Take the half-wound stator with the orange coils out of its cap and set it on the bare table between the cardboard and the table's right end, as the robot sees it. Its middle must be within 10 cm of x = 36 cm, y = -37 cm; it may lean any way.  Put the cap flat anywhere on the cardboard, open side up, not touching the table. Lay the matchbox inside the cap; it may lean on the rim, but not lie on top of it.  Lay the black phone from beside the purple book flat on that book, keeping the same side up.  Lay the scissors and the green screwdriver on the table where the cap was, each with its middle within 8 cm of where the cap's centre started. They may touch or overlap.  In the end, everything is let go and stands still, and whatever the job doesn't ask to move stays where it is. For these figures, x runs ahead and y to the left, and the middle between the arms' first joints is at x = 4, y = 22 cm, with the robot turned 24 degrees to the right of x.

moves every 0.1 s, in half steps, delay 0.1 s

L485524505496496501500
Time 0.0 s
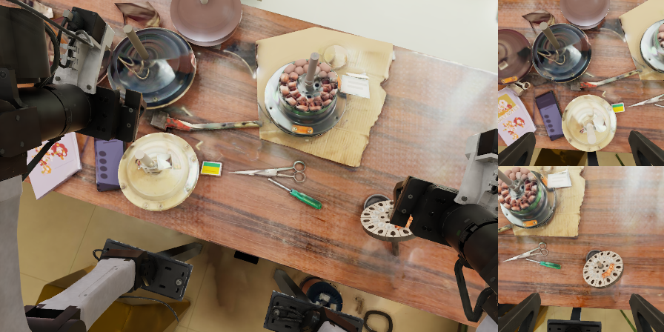C579 R566618266512589543595502470092 L448616304512588546596501473092

L471550510492490502500
L450588516486484503500
L435606523484478503500
L427612531484476503500
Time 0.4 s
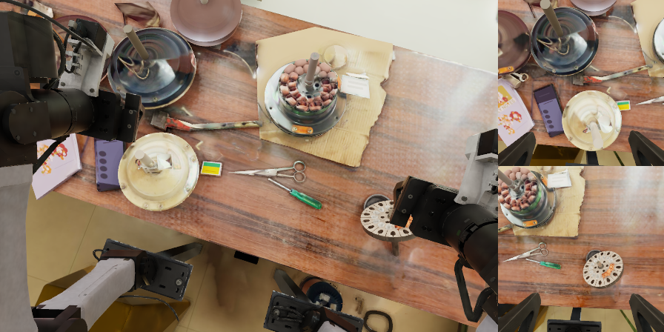C579 R566618266512589543595502470092 L444626304509591540598499479092

L426614537485476505500
L425620542487480505500
L424622540489482504500
L422622538489482504500
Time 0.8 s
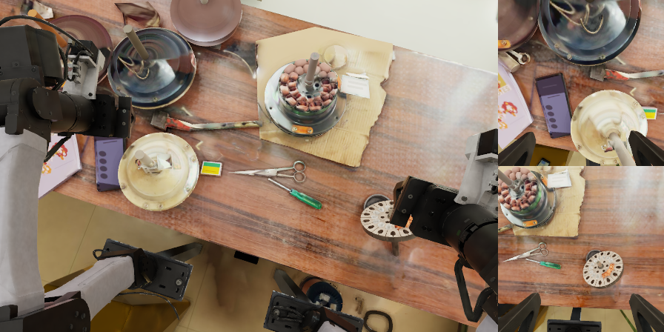C579 R566618266512589543595502470092 L432646307504596529600497493092

L420620540489482504500
L430612539491484504500
L437606533491486504500
L458582527495492503500
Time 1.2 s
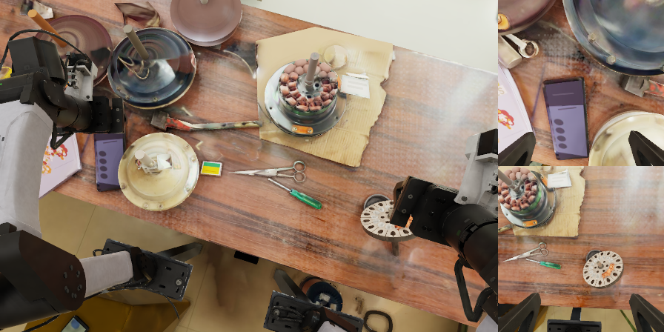C579 R566618266512589543595502470092 L421666312501598520600497505092

L474566522
L486538511
L491520504
L492510500
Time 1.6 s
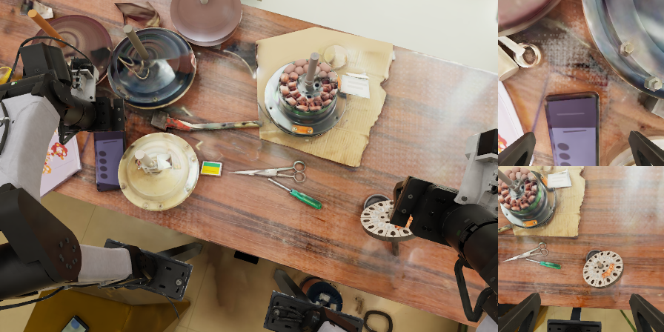C579 R566618266512589543595502470092 L418675315500598519600498507092

L493510495
L494510491
L496510491
L496510491
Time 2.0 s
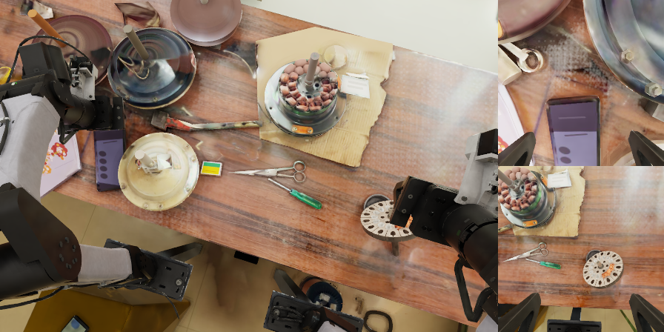C579 R566618266512589543595502470092 L417675316500598521600499508092

L498510490
L500506492
L501502494
hold
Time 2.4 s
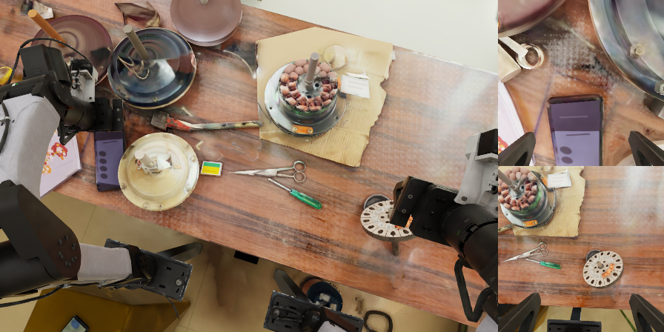C579 R566618266512589543595502470092 L417677315500598519600499508092

hold
L493516495500496500500
L486534491500490500500
L485544499500490500500
L486544513502492502500
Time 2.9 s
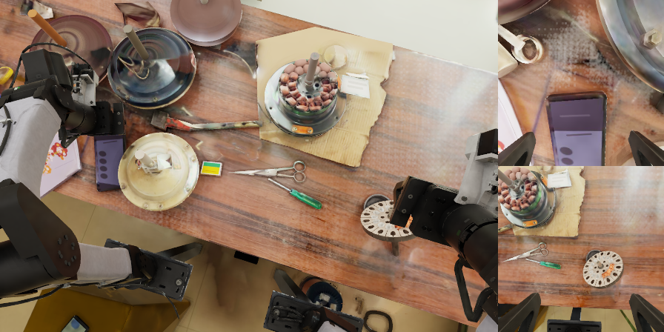C579 R566618266512589543595502470092 L416680313500599517600499509092

L491534526506496501500
L493528526508496500500
L494522522508496500500
L496520519506496501500
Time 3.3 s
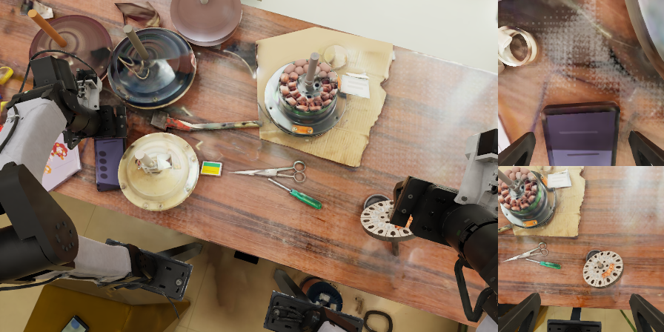C579 R566618266512589543595502470092 L415686314499599516600499510092

L497516517506496501500
L497514517506496501500
L500508510506496501500
L500504508504496501500
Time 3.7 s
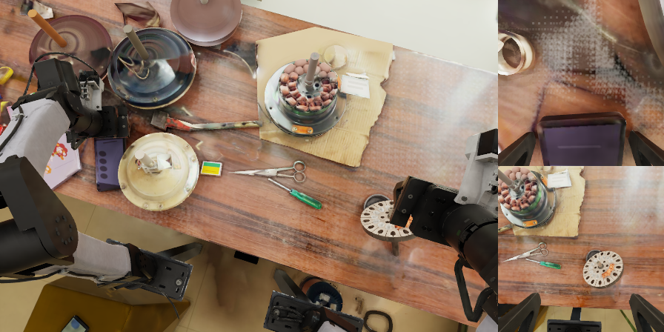C579 R566618266512589543595502470092 L414689315499599517600499510092

L501502506504496499500
L501502506504496499500
L501502506504496499500
L501502506504496499500
L501502506504496499500
L501502506504496499500
L501502506504496499500
L501502506504496499500
L501502506504496499500
L501502506504496499500
L501502506
L501502506
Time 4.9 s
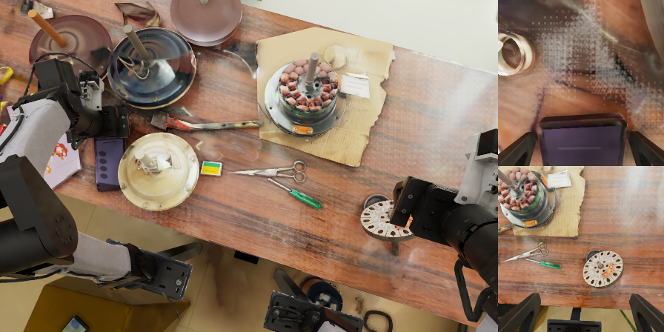C579 R566618266512589543595502470092 L414689315499599517599499510092

L501502506
L501502506504496499460
L501502506504496501460
L499502504502498502460
L500502502502498502460
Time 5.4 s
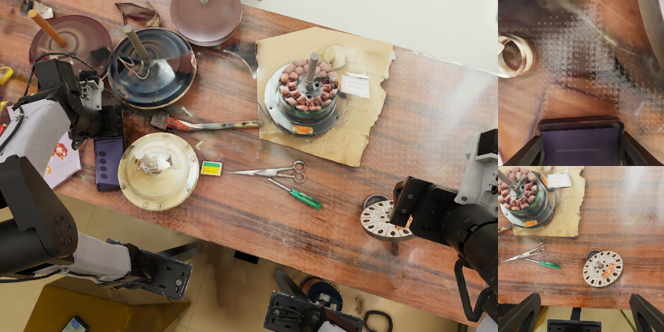C579 R566618266512589543595502470092 L414689315499598518599499511070

L498502502502498502460
L500502502502498502460
L486498501
L469494498
L461466498
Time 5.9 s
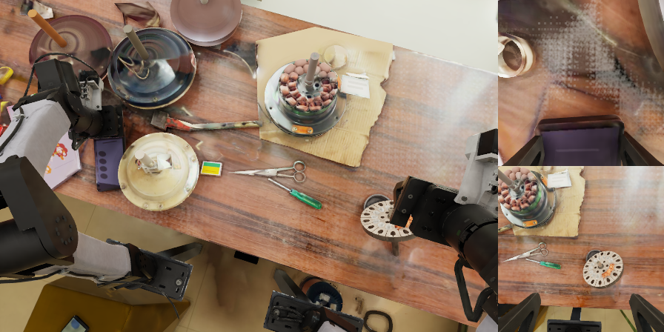C579 R566618266512589543595502470092 L414689315499598518599499511070

L457438498
L444416507500498502490
L430396518502496502490
L394410521502484502490
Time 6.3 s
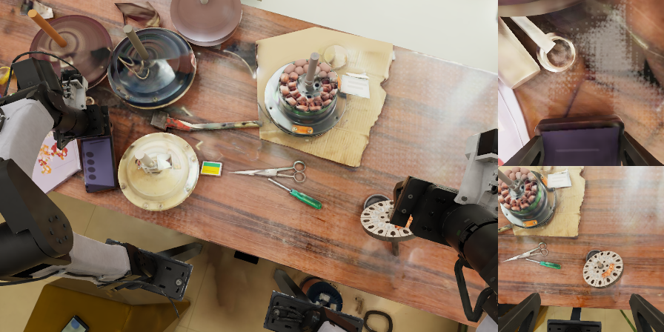C579 R566618266512589543595502470092 L406684315497598519599499516070

L373440515498476498490
L365476511493472495490
L365490509493472493490
L396502509495478495490
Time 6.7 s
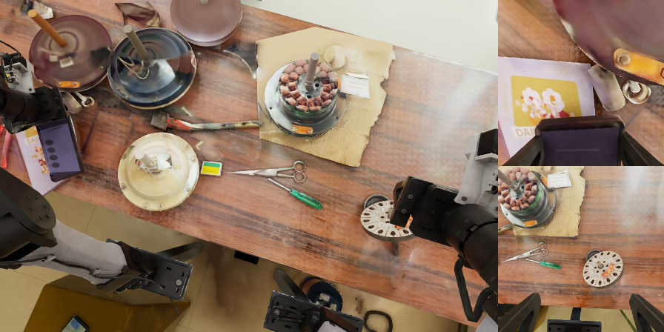C579 R566618266512589543595502470092 L383677320493598520595500532070

L420508510497484496490
L462520506498492498490
L485528505
L495522507
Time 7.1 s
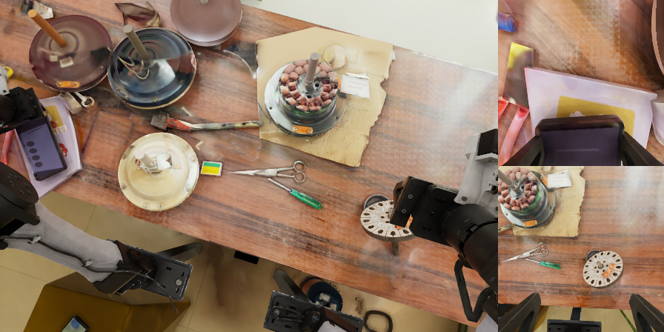C579 R566618266512589543595502470092 L370683320493598517591500541070

L498520509
L500512508
L500502508
L500500508
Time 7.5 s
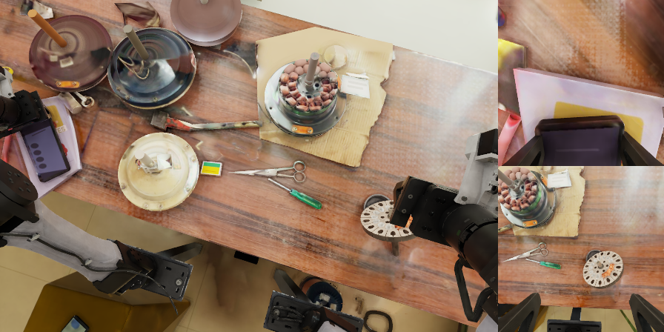C579 R566618266512589543595502470092 L370686319493598516591499541070

L500500508
L500500508
L500500508
L500500508
L499500506
L499500506
L499500506
L497500507
L497500507
L497500505
L497500505
L497500505
L497500505
L497500505502500500517
L497500505502500500517
L497500505502500500516
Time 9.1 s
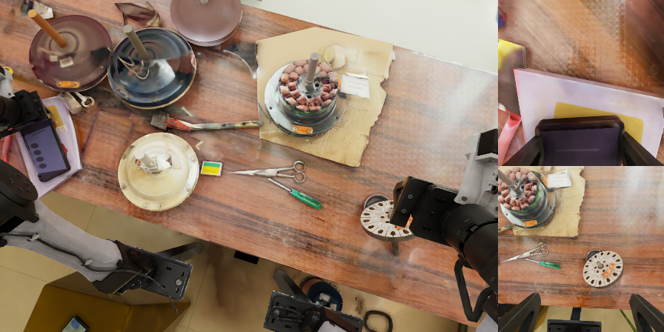C579 R566618266512589543595502470092 L370686320492598517591500542077

L505502497
L507502495
L507502495
L507502495
R511524484497516515483 L507476495
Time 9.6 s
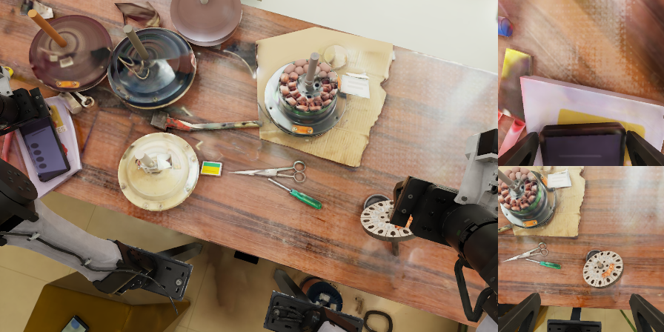C579 R566618266512589543595502470092 L369686321492598518591500542086

R522548465496534529483 L507450495
R534578444492558553463 L512416487
R532586436493574569472 L520392478
R533594430507578574483 L538382456498502498505
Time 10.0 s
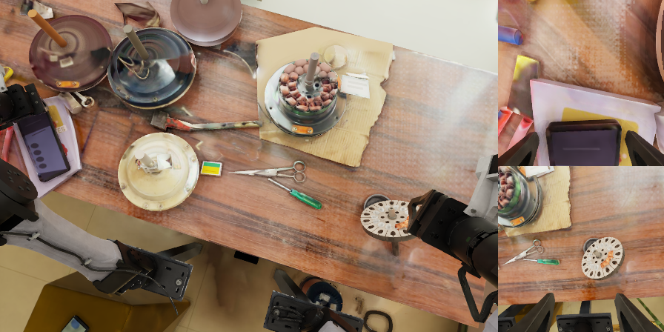C579 R572627259506593535586513451056 L368682322492598518591500542086

R532604428517576574500 L551370437498502498505
R528608437525574574500 L551374439502502502505
R530590455534570567500 L547398442
R517568494531546545500 L539440451
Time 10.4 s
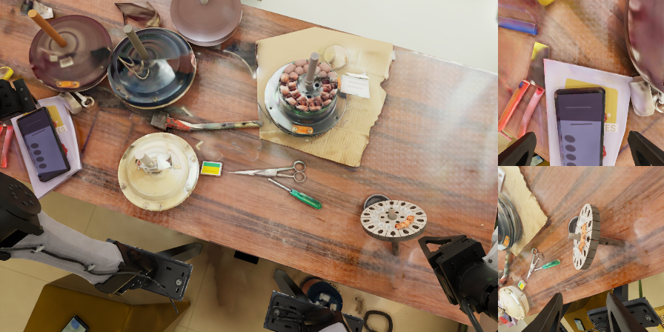C579 R579646243489592538545539420046 L372667317491598519591500542091

R504556522524526528500 L531470461495502495500
R493526534517508513500 L524480469495502495500
R493504528514504507500 L521478473
R496494521511502506500 L520478476
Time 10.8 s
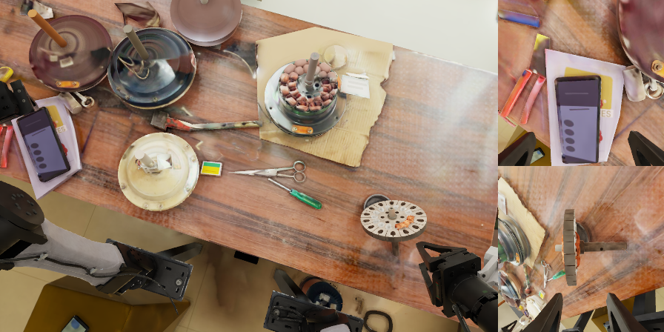C579 R582656243484586548526550418046 L374665315491598518591500542091

R491496514507500507500 L518478478
R488496513506500509500 L514478481
R486496511506500509500 L510476488
R487498509504500509500 L505484495
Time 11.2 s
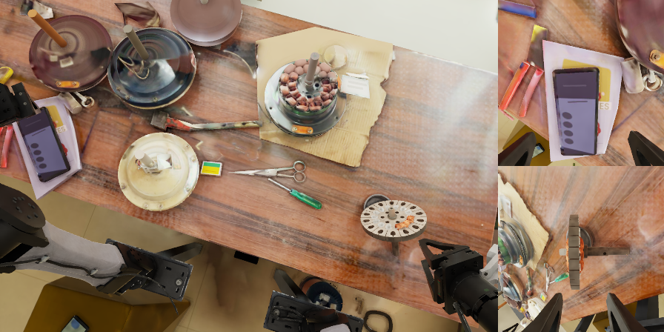C579 R583655244485585550526552419046 L376663312493598517591500542091

R489500504504500507500 L504496497
R490500502 L500506500
R492500500 L500506500
R491502498 L498504502
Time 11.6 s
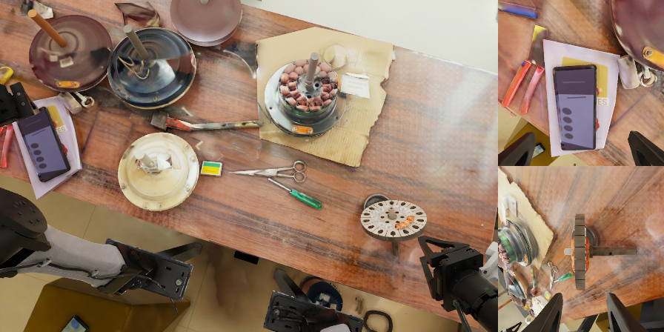C579 R582655245484584552525555420046 L376661312493598517591500541091

R493502497 L498504502
R493502497 L498502502
R495500497 L498502502
L498502502
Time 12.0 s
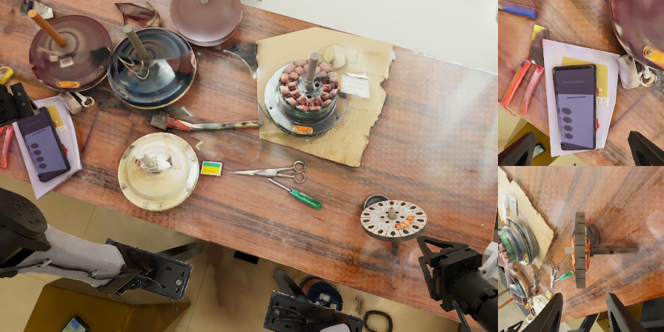C579 R581655245483584552525555420046 L377661312493598517591500541091

L498502502
L498502502
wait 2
R500518518500498498500
R500534539500496498500
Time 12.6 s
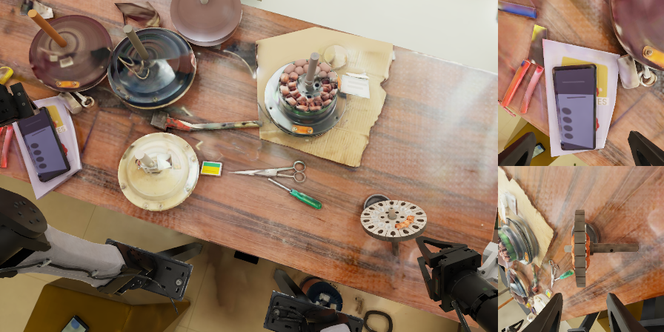C579 R581655245482584552524555420046 L377661312493598517591500541091

R501548547
R513548544501502494500
R521538534502504489500
R524530530504506487500
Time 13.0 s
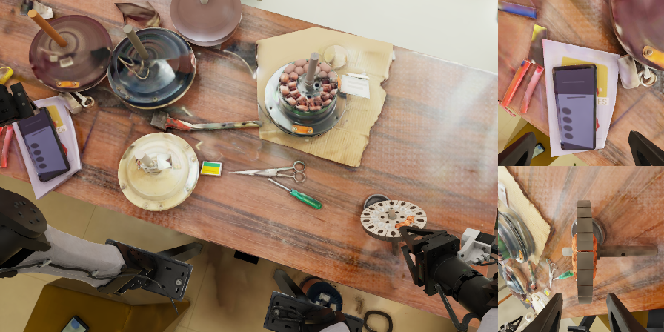C579 R576662250476584550525555420046 L377661312493598517591500541091

R524516520504504487500
R522508510504504489500
R522502506502504489500
R519502504502502489500
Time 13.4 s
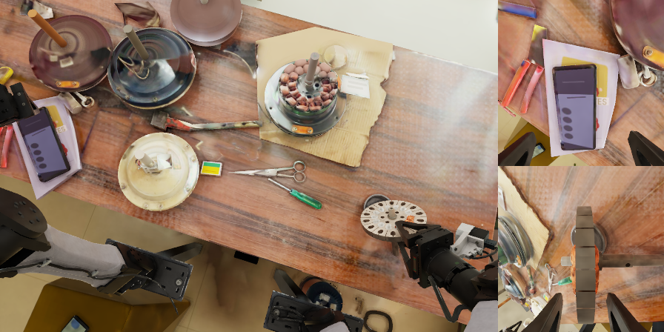C579 R577665252477583550525555420046 L377661312493598517591500541091

R519500504502502489500
R519500504502502489500
R519498504502502489500
R519498504502502489500
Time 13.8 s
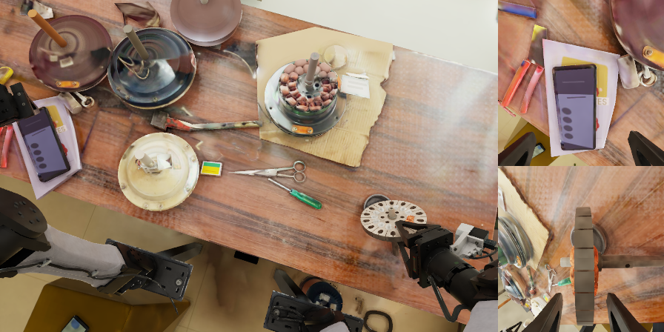C579 R577665252478583550524555420046 L377661312493598517591500541091

R517498503502502491500
R513498502501502494500
R508498500
R504500499
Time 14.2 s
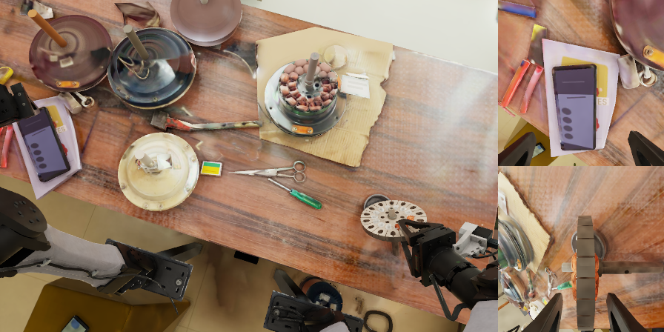C579 R579665253480584551525555420046 L377662312493598517591499541091

R502498498
hold
hold
R500498500500500500460
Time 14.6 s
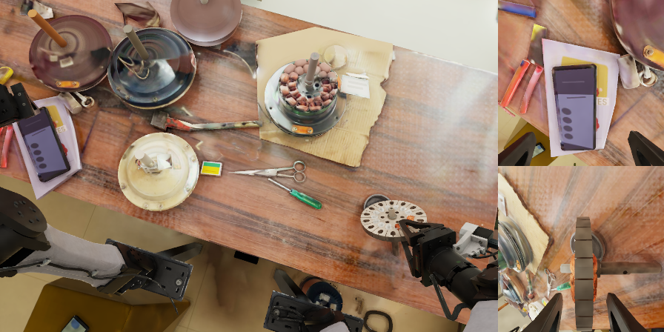C579 R579665253481584551525554420046 L377662312493598517591499541091

R500498500500500498460
R500498500500500498474
R500498500500500498487
R502498498500500498487
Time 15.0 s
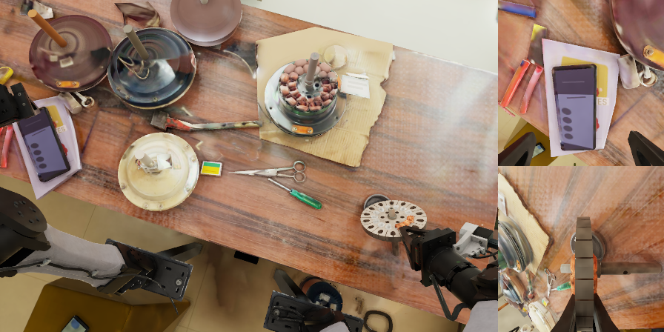C579 R579665253481584551525554420014 L377662312493598517591499541091

R502498498500500498487
R504466522518498496490
R507432545537496493490
R507400544535496493490
R502370540533496493490
R516340560535500493490
R530316580539506490490
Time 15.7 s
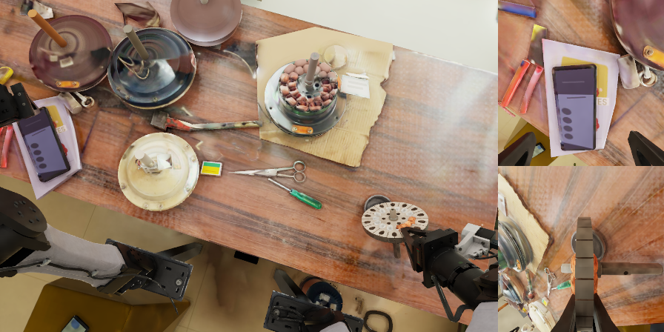C579 R579662252481585550525553419014 L377662312493598517591499541091

R562334626545520489490
R590362662547532489490
R610394684545542493490
R636410697545550491490
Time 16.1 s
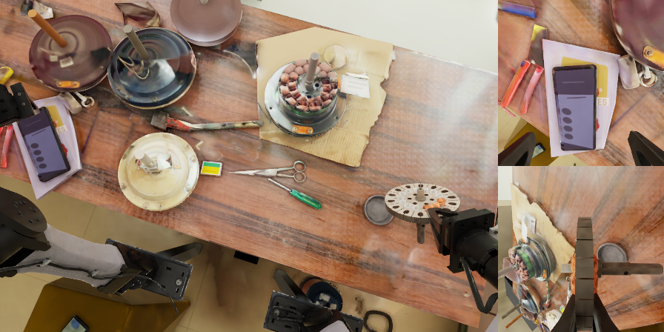C579 R586649264490584553518554418014 L377662312493598517591500541091

R655402701550556484490
R668386707554560475490
R665374701559556470490
R658368697561554467490
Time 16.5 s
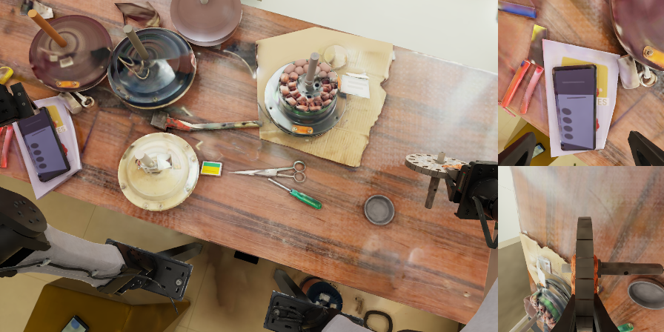C579 R602655284502586550491550414014 L377662312493598517591500541091

R628380662560538465490
R602394632556524466490
R578408603554512465490
R567418589550504465490
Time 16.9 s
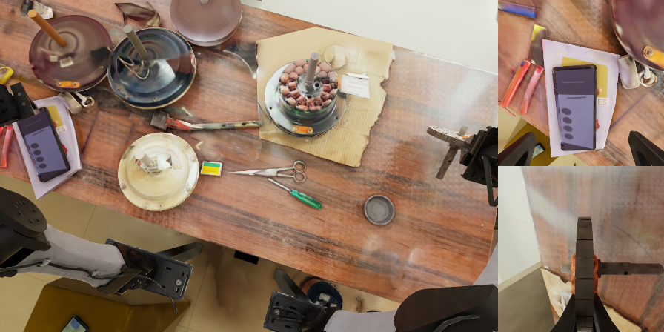C579 R614659297514585551474553419014 L377662312493598517591500541091

R539486553527502480490
R514556520500502500490
R515540522
R518518529505498495490
